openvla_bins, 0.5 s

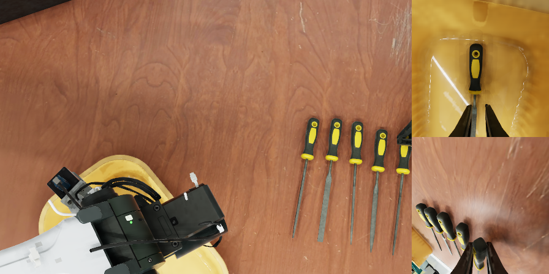R 283 5 761, -48 30 83, 87 25 42, 16. L -102 130 713, -15 10 98, 68 -71 18, 16. Camera 756, 0 -28 -96

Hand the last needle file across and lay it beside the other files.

127 134 138 121 127 129 0 124 133 139 123 118 131 46
